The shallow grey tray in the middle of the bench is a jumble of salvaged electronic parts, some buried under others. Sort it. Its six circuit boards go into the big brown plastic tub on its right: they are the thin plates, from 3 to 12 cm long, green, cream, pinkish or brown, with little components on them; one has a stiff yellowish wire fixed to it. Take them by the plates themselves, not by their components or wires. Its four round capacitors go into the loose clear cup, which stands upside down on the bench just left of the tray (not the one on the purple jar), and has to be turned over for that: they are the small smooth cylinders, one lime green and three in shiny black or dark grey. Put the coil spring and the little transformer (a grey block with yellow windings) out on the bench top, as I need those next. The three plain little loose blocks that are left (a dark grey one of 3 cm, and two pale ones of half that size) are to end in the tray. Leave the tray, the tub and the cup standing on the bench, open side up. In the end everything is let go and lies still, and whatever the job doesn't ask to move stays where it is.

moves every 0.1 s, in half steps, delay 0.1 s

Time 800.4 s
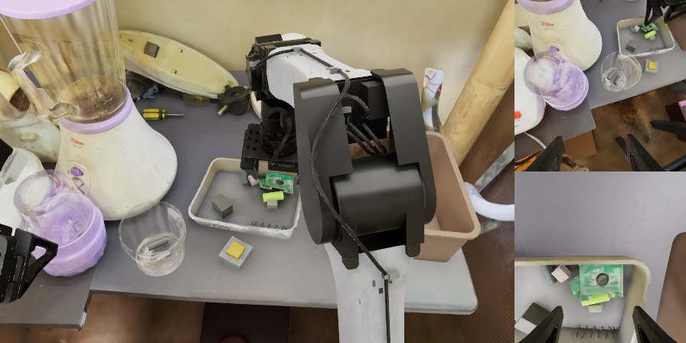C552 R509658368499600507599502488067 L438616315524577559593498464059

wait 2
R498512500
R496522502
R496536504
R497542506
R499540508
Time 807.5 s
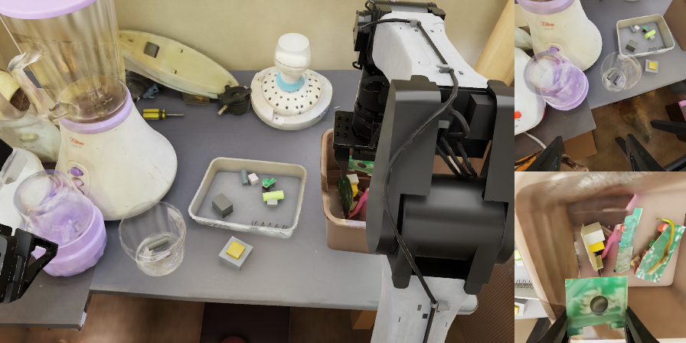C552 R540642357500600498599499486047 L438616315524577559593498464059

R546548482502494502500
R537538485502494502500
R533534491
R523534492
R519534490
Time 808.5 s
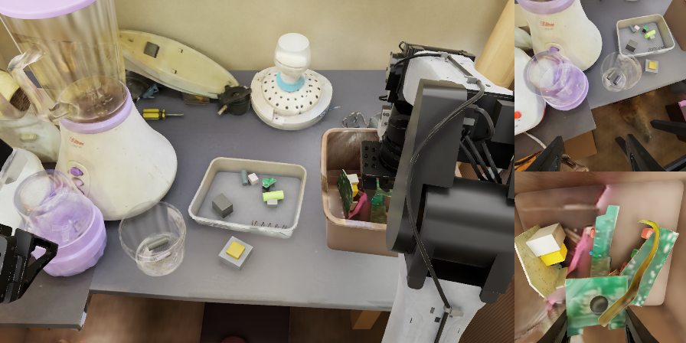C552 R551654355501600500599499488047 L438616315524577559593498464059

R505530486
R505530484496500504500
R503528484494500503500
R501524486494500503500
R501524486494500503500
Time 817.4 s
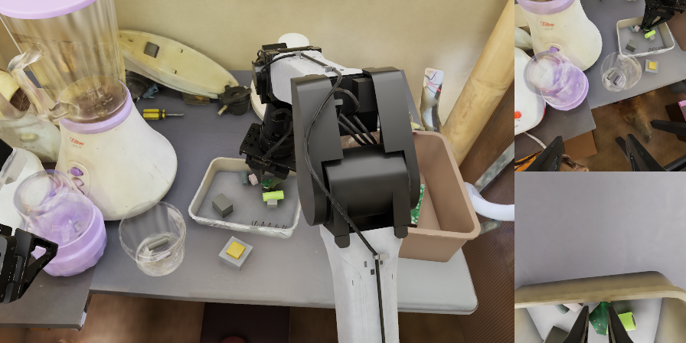C552 R505664372486599501593514467019 L438616315524577559593498464059

R497440512506500503500
R497460506506500503500
R497464508508500503500
R495464514510500503500
R495464516512500503500
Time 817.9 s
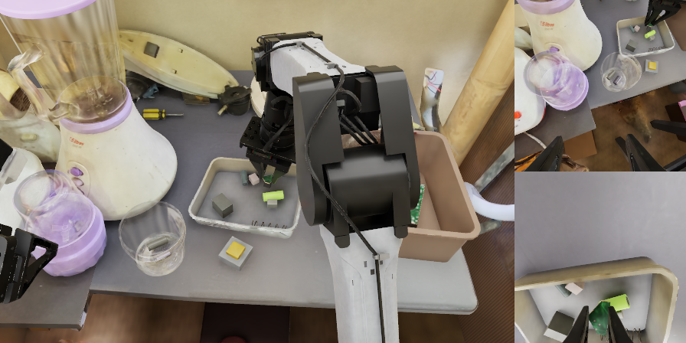C552 R505660371487599499593512466019 L438616315524577559593498464059

R495464516510500505500
R495466516510500503500
R495468512510500503500
R497478506508500503500
R498488502
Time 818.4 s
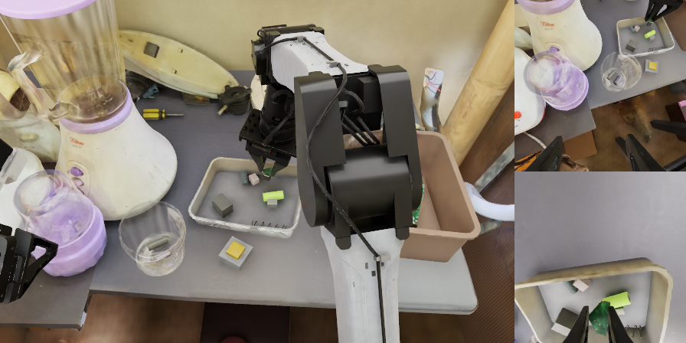C552 R505657373486599502593514467019 L438616315524577559593498464059

hold
R498510498
R498512498
R500512496
R500512496
R500512496
R500508498
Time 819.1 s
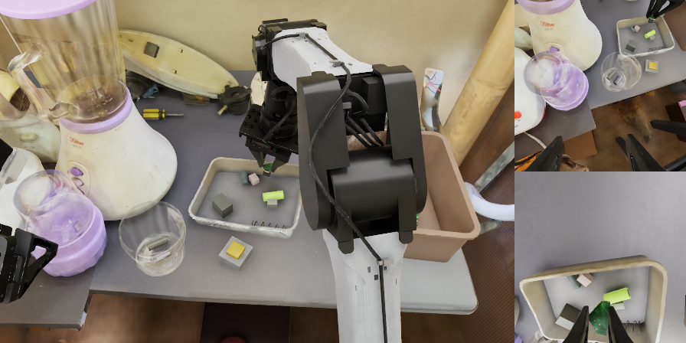C552 R505655373486599504593514467019 L438616315524577559593498464059

R500508498
R500506498
R500506498
R500504500
hold
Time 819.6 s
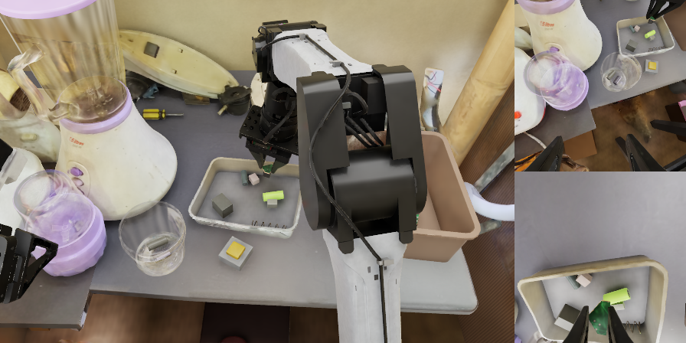C552 R505655372486599504593514467019 L438616315524577559593498464059

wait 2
R504468498
R506434497500500498500
R518398496502500496500
R529376490503500494500
R559382469503500490500
R586390453505498486500
R605420443505500484500
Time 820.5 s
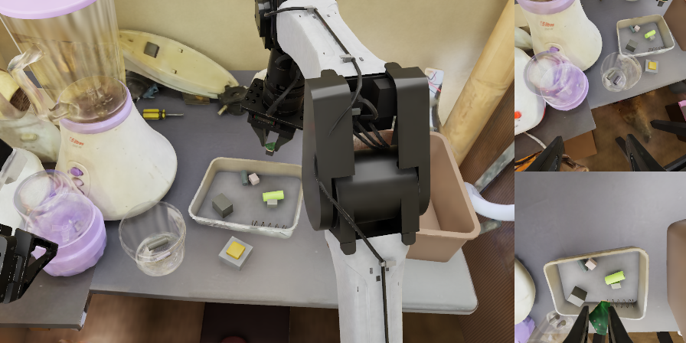C552 R507641373487599505593514467019 L438616315524577559593498464059

R607448445505498484500
R597474448503496486500
R588496456505494486500
R586504463507494487500
R585504471513494487500
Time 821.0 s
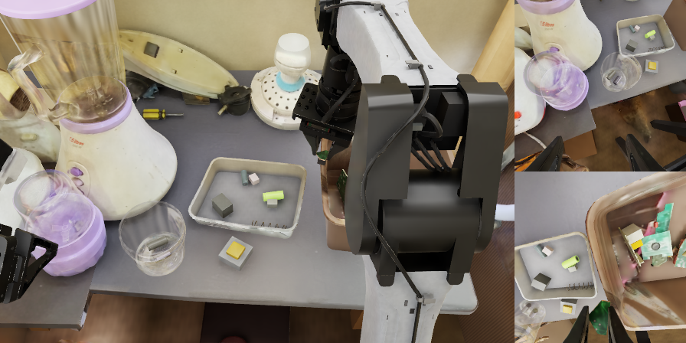C552 R526636362493600503593508465019 L438616315524577559593498464059

R582510481515494485500
R578520483517494485500
R571526486517492485500
R563536491517492485500
R554536501517494485500
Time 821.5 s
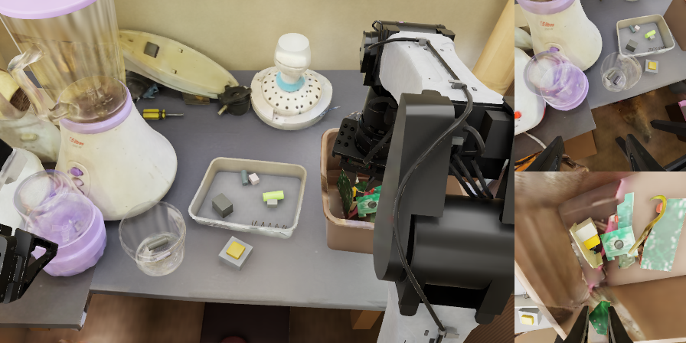C552 R540645354497600504594504466019 L438616315524577559593498464059

R543532508517494487500
R533518513517496489500
R527512516517496489500
R523508514515498491500
R519508512513498491500
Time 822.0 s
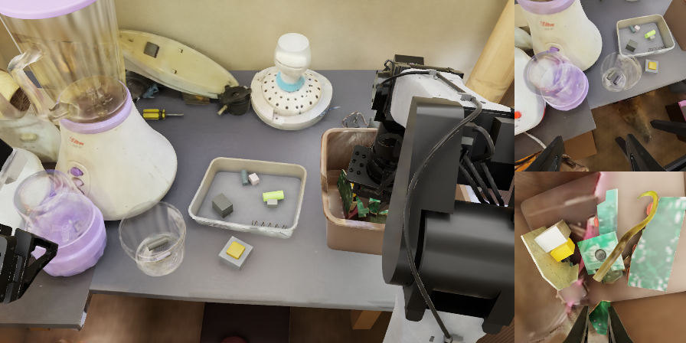C552 R546654352501600508595502468019 L438616315524577559593498464059

R519504510511498493500
R517500510509498493500
R515502509507500495500
R515504507507500495500
R514510503505500494500
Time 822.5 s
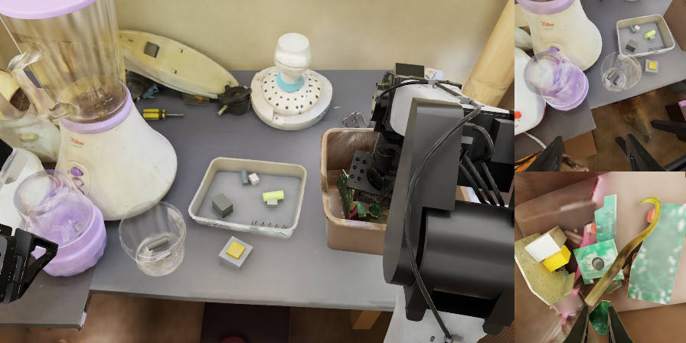C552 R547657353502599511595502468019 L438616315524577559593498464059

R512510501
R512506501
R512502503
R512502501
R510502499
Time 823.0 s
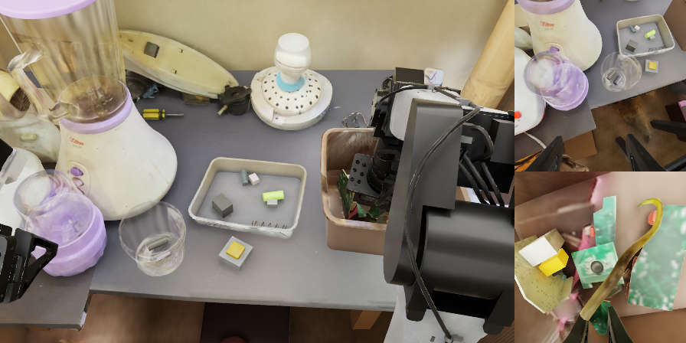C552 R547658353502599512595502468019 L438616315524577559593498464059

R510502499500500496514
R510500499500500496514
R508498501500500498509
R504498500
hold
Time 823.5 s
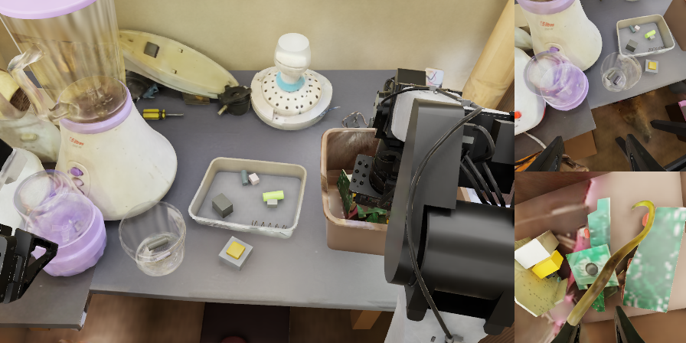C552 R548659353504599512595500468032 L438616315524577559593498464059

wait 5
R498478500
R498456500
R496428502500490500500
R492404505502480498500
R482400500502466498500
R472406494498456498500
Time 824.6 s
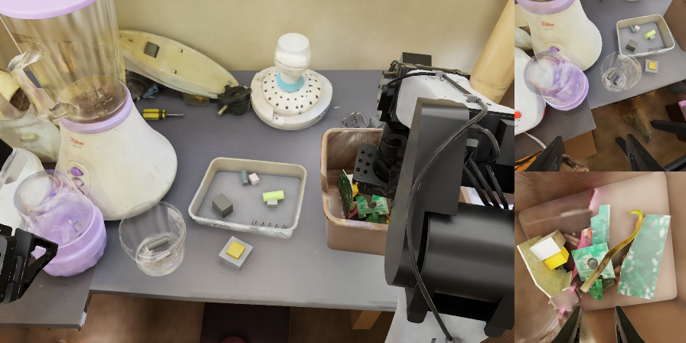C552 R549651354504599512596500473032 L438616315524577559593498464059

R461422487494448497500
R449432486494442499500
R443442483494442499496
R443444483496442500500
R441450487496442500494
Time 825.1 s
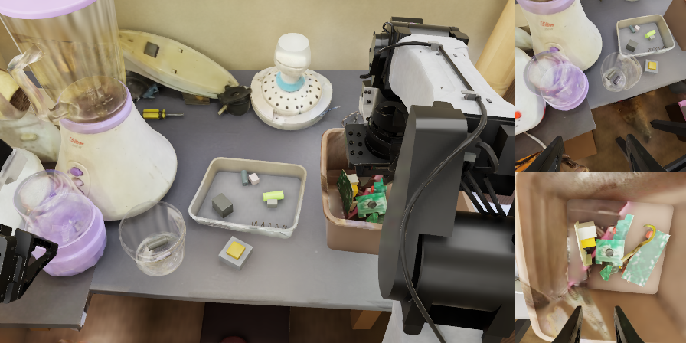C552 R542640354503600510600497504030 L438616315524577559593498464059

R439454487498442500495
R437462488498442500494
R435470486498444502495
R435476488498444502494
R437482490498444502495
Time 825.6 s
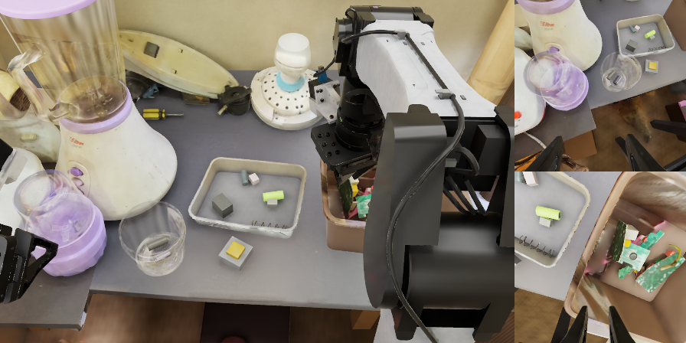C552 R532636352501600506592496538020 L438616315524577559593498464059

R434492492498444502494
R434500492498444502495
R436512492498444502494
R438522493496444502500
R443532491494444501500
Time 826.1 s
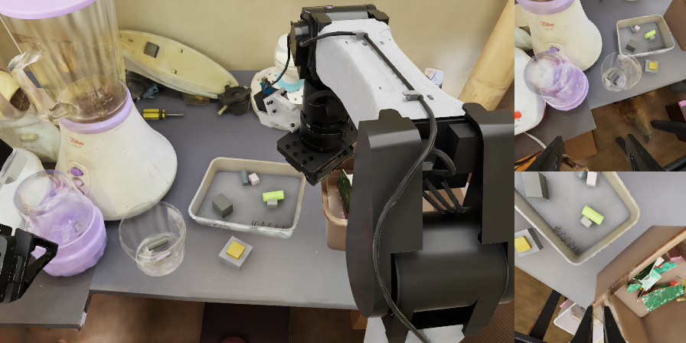C552 R520636351501600505573496568010 L438616315524577559593498464059

R443540491492444501500
R447546491490444501500
R449548491492444501500
R457552490492444501500
R463552491492444501500
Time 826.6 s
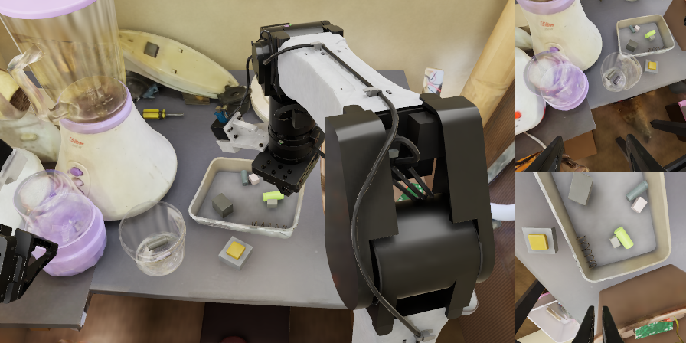C552 R511643350501600502546498589009 L438616315524577559593498464059

R472540494494458501500
R478538496496470502500
R482536494496480502500
R485536493496484502500
R487534493494486501500
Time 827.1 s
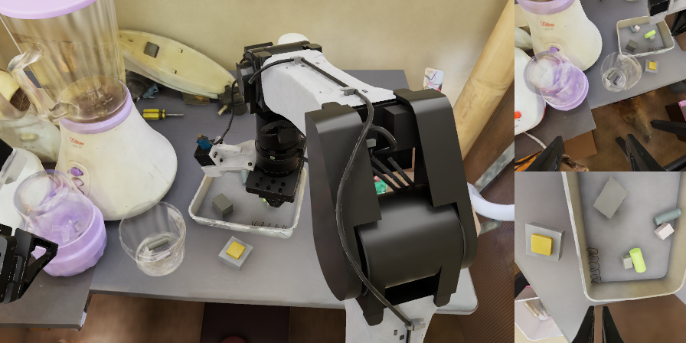C552 R508650350502600501526499597009 L438616315524577559593498464059

R487530491496488502500
R489528493496490502500
R489528491496492502500
R489528491494492501500
R489524491494492501500
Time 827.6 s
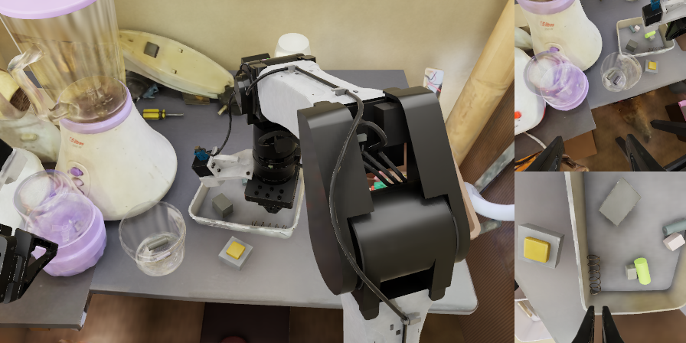C552 R507654350502600501521499598009 L438616315524577559593498464059

R489520489494494501500
R491514487494496501500
R491512487494496501500
R493510487494498501500
R493510487494498501500
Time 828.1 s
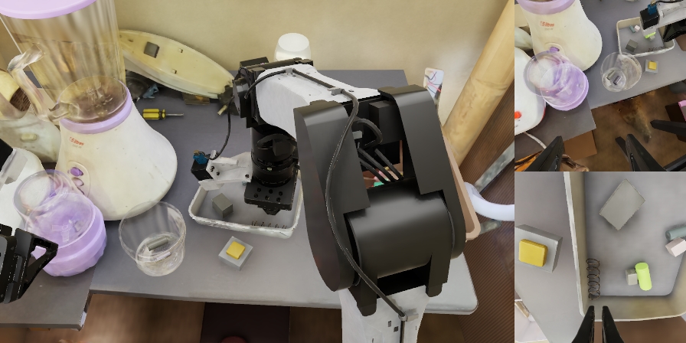C552 R506655351502600500519499598009 L438616315524577559593498464059

R493510487
R495508490
R495504493
R496500496
hold
